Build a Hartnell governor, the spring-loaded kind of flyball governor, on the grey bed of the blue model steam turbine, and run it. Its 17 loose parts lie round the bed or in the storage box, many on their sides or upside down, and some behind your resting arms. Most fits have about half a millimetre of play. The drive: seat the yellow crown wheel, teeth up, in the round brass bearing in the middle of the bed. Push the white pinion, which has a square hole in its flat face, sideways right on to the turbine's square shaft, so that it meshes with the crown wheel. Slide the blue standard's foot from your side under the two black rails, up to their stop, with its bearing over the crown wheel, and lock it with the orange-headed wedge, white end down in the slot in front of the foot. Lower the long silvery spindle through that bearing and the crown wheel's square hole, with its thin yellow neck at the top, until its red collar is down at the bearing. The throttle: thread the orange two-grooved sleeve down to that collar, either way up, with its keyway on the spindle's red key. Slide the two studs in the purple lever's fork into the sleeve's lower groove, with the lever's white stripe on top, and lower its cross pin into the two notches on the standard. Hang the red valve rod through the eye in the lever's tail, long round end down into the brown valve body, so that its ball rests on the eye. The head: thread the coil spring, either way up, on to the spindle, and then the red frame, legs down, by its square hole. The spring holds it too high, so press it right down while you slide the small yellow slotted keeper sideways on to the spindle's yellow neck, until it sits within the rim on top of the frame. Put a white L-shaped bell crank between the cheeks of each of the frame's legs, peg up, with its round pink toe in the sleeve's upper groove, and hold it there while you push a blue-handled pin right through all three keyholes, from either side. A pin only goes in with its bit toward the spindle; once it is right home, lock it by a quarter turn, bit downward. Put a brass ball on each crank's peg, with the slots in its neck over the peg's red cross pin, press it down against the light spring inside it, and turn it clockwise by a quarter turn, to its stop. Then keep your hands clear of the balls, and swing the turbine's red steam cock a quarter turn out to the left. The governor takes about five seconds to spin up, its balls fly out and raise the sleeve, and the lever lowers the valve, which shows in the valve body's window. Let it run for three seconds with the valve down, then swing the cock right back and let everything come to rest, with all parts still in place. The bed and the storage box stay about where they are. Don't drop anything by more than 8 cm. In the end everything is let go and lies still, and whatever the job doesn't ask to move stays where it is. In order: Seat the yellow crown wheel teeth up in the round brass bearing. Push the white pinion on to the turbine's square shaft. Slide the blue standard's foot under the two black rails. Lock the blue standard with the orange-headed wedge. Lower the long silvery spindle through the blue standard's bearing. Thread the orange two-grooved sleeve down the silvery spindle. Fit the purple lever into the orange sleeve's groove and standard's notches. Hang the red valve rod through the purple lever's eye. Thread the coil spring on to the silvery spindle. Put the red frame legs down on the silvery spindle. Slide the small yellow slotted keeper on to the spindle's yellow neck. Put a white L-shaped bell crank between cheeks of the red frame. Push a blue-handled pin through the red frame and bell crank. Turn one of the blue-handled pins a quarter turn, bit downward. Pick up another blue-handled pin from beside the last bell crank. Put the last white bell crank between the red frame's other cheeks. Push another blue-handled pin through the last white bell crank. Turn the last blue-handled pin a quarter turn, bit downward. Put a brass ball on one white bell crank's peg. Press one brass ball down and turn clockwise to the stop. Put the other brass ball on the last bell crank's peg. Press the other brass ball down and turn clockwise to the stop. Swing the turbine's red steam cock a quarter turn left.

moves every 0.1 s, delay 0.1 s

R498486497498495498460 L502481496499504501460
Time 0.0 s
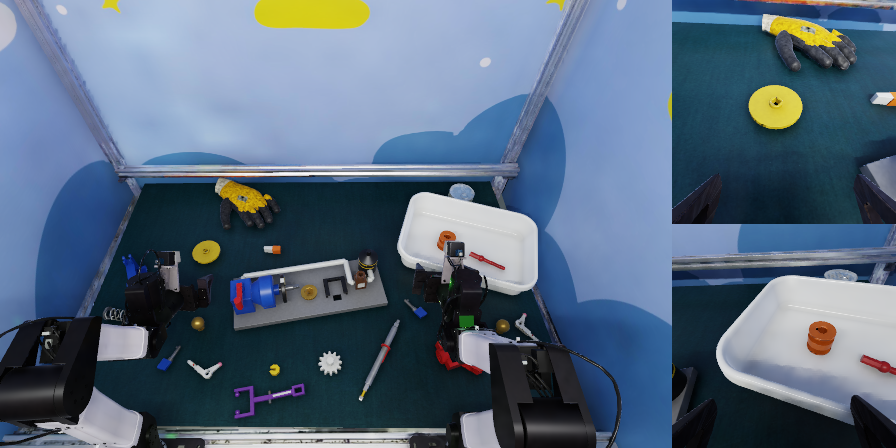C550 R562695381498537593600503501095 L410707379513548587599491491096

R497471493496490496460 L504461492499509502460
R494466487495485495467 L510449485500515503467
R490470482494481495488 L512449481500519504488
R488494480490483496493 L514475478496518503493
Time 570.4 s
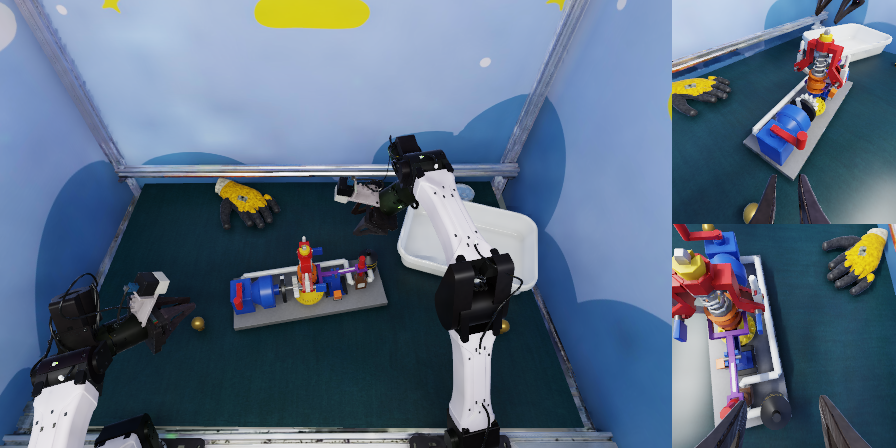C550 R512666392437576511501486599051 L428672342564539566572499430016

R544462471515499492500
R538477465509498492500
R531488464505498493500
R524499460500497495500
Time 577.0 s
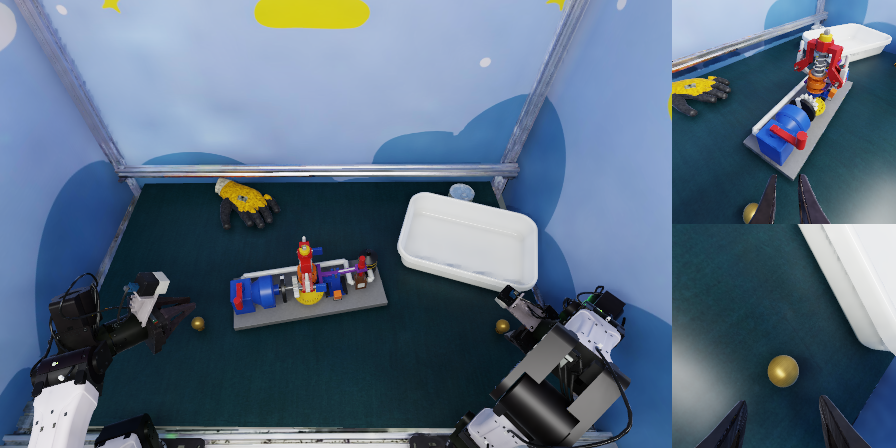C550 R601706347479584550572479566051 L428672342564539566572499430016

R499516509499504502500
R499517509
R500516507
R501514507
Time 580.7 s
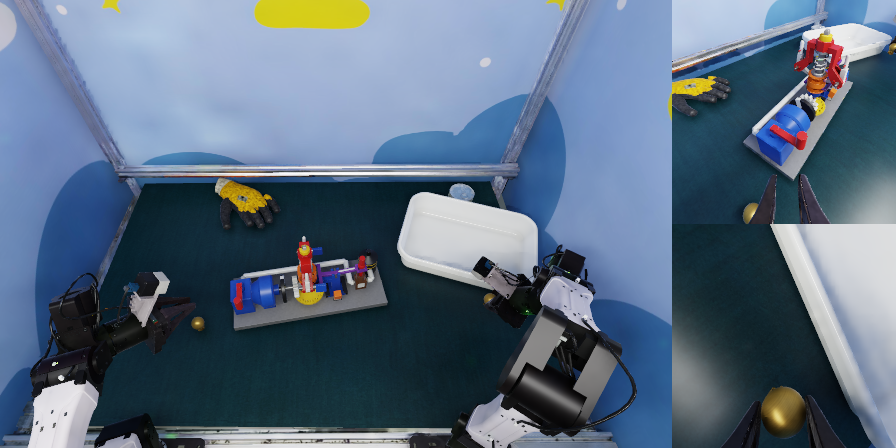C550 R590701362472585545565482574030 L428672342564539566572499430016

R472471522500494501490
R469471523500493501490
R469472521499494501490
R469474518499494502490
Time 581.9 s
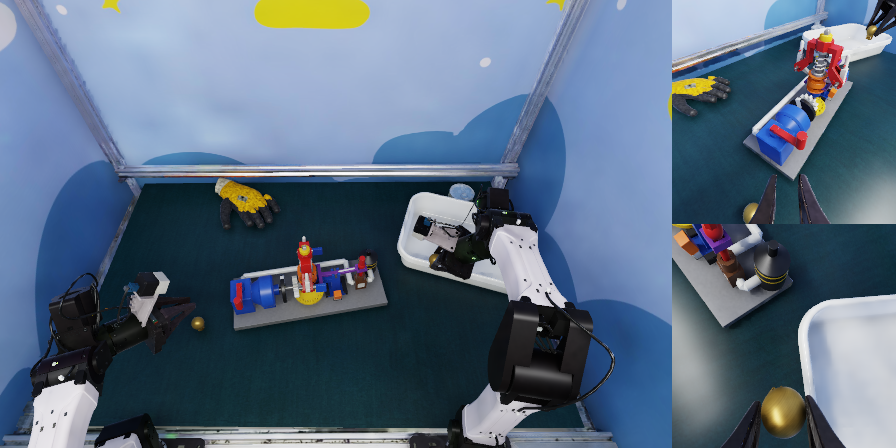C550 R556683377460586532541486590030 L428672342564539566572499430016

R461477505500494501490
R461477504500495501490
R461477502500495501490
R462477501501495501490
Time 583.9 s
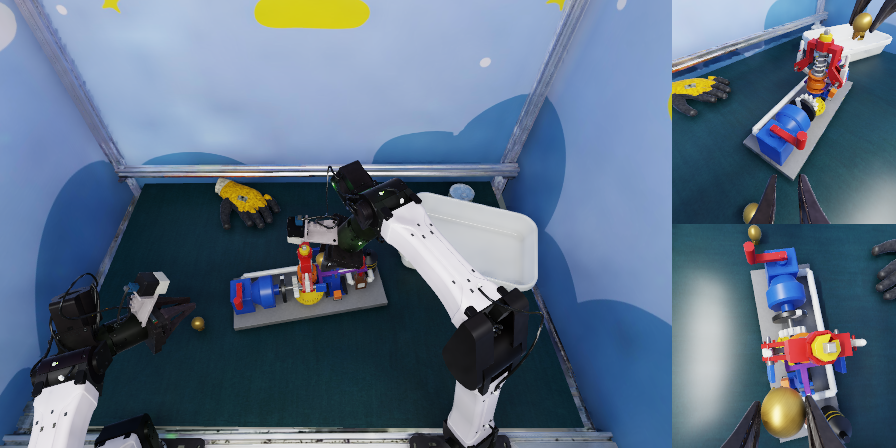C550 R493664363450586508499490599030 L428672342564539566572499430016

R481490494502498502490
R484490497503499503490
R487491501503500503490
R488492502503500503490
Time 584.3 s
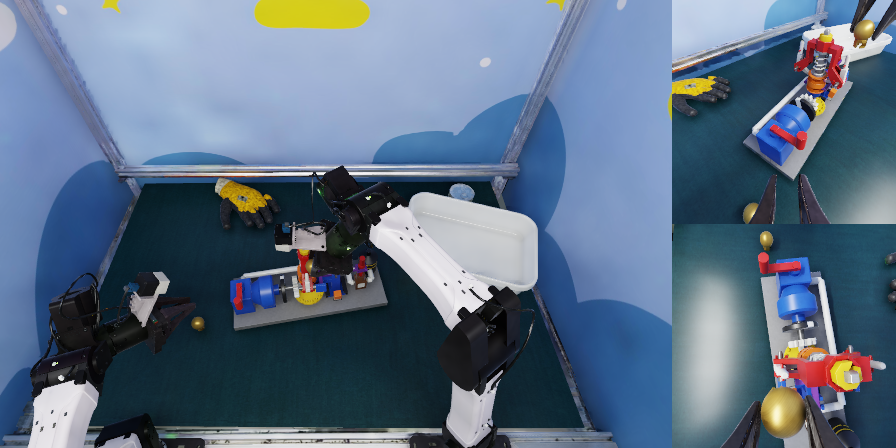C550 R488665359450586505496491600030 L428672342564539566572499430016

R489492503503500503490
R491493507504500504490
R493493510505501504490
R494495511505501504490
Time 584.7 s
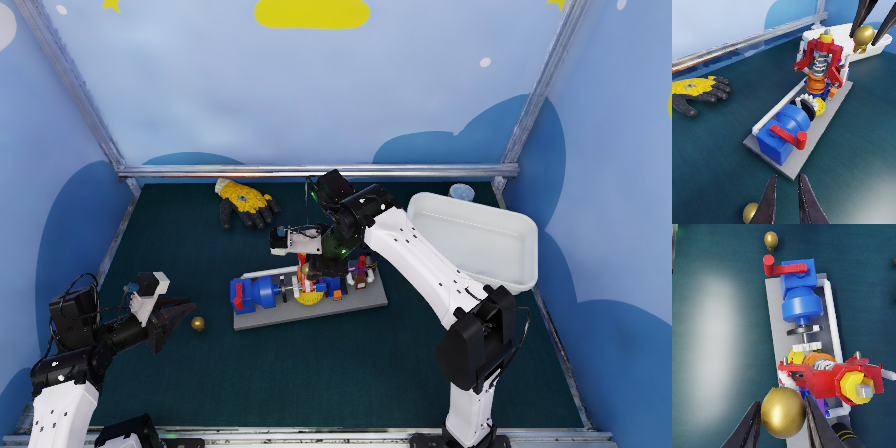C550 R486666358451587504495492600030 L428672342564539566572499430016

R495498511504501504490
R496499509503501503490
R497497508503501503490
R497495508503501503490
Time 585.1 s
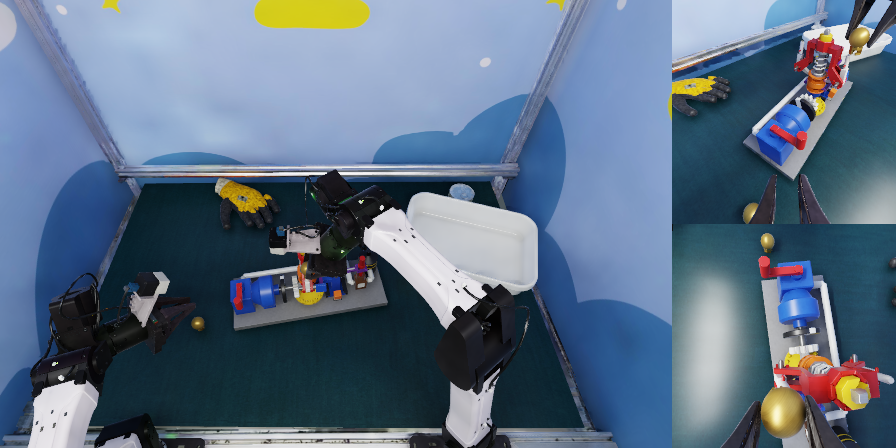C550 R485667359450586505495491599030 L428672342564539566572499430016

R498494507503501503490
R498494507503501503490
R498494507503501503490
R498494505503501503490
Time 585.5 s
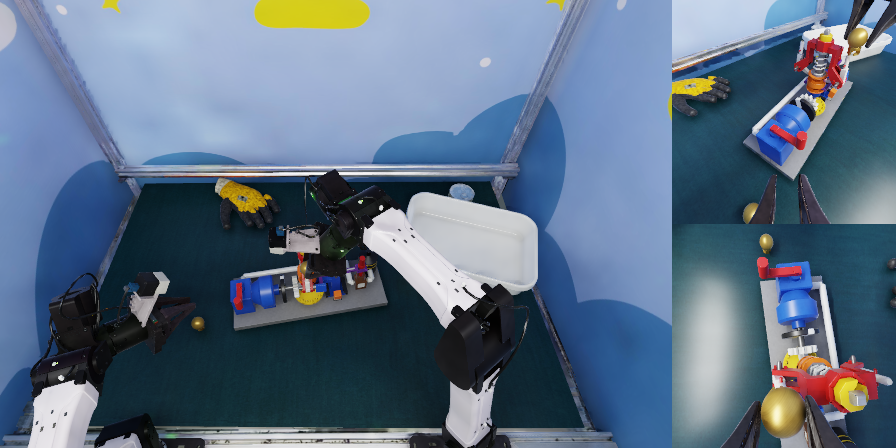C550 R485667360449586506495490599030 L428672342564539566572499430016

R498495503
R499496501
R500495500
R501496500
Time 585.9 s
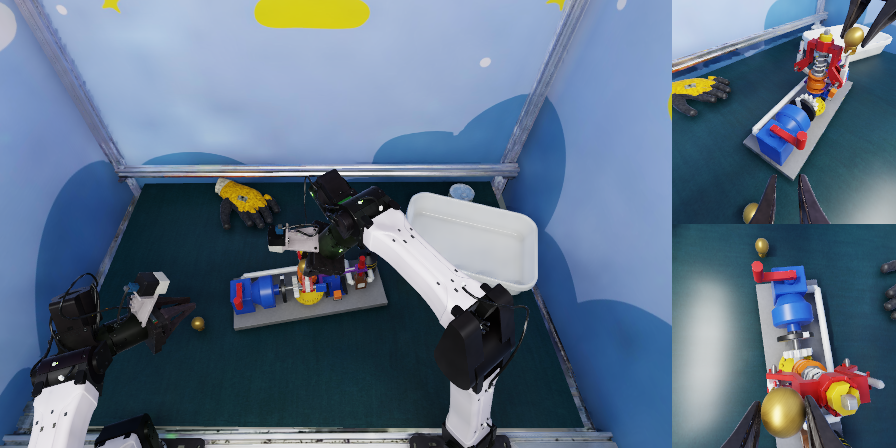C550 R484667361448585507495489599030 L428672342564539566572499430016

R501496499
R501496499
R501496499
R501497499
R501497499
R501497499
R501497499
R500498499
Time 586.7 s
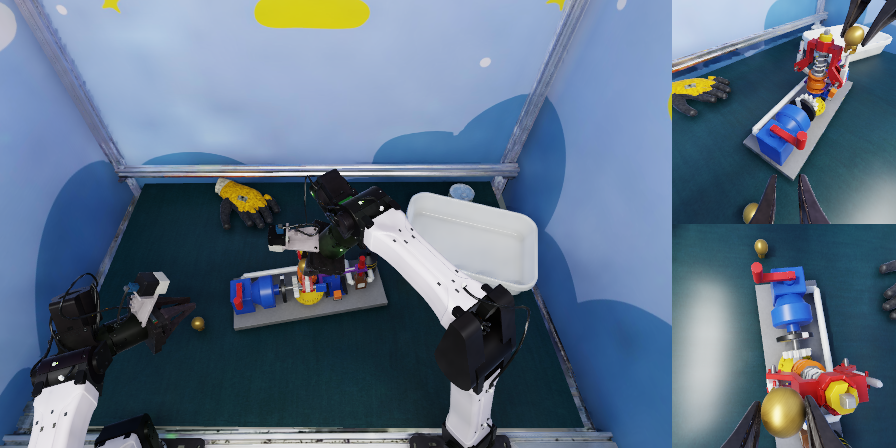C550 R484667361448585508496488599030 L428672342564539566572499430016

hold
hold
hold
R499501501499502501490
R499502501498504502490
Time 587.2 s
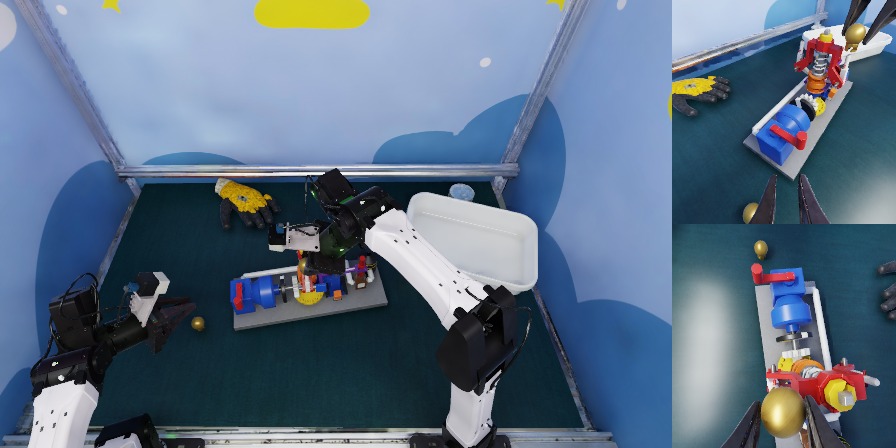C550 R484666361448585508496488599030 L428672342564539566572499430016

R499503501499503502490
R499502501
R499501501
R498500501
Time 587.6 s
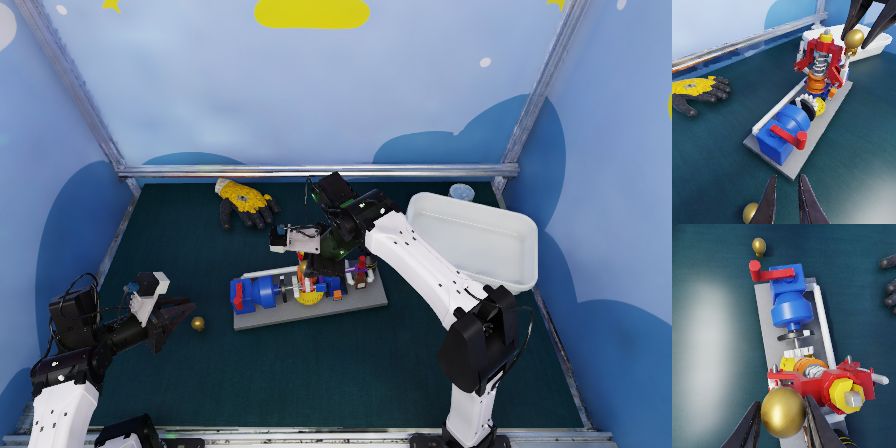C550 R484668361448585508499490599030 L428672342564539566572499430016

R498500501
R498500501
R498500500
R497501499
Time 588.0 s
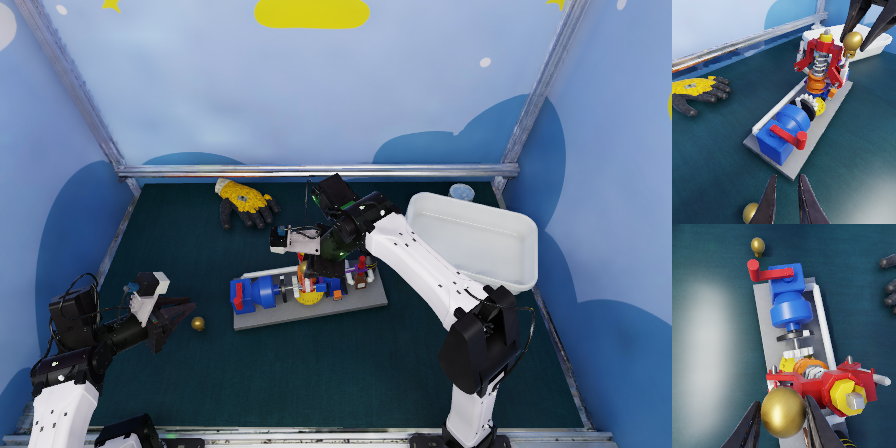C550 R484669361447585509499489599030 L428672342564539566572499430016

R497500499
R497501498502499502490
R497501498503499502490
R497501498503499501490
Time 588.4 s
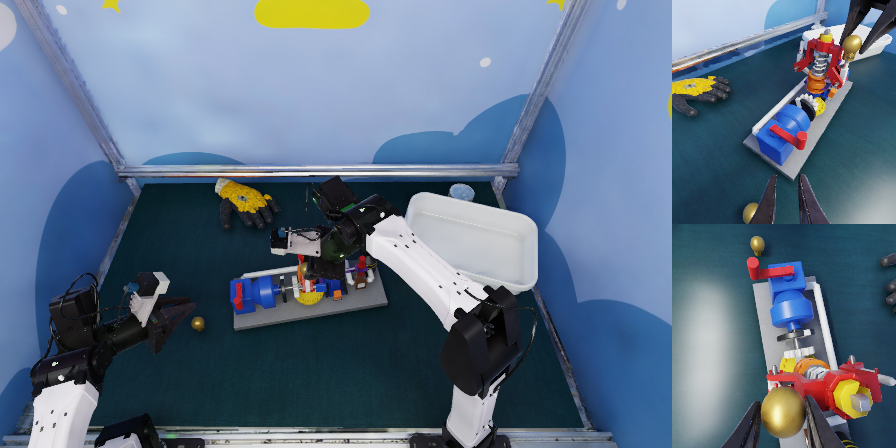C550 R485670361447584509500489599030 L428672342564539566572499430016

R497500500503499501490
R497502501
R498503500
R498503500
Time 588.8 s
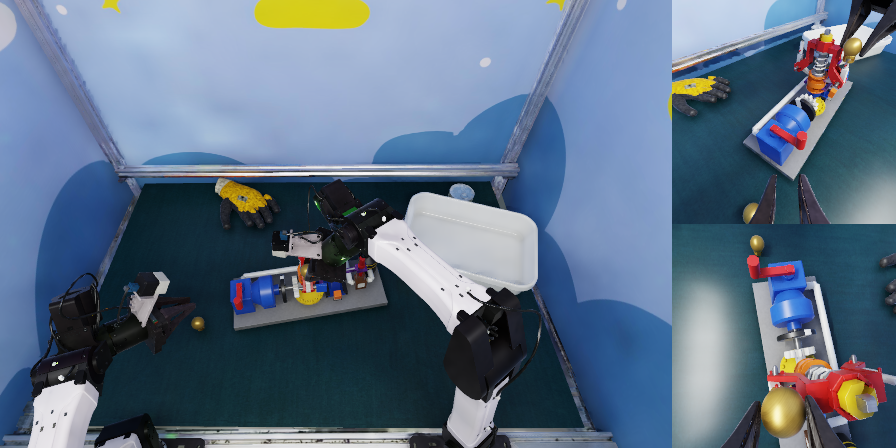C550 R485671360446584510500488599030 L428672342564539566572499430016

R498501501
R497499501
R497498501
R498499501
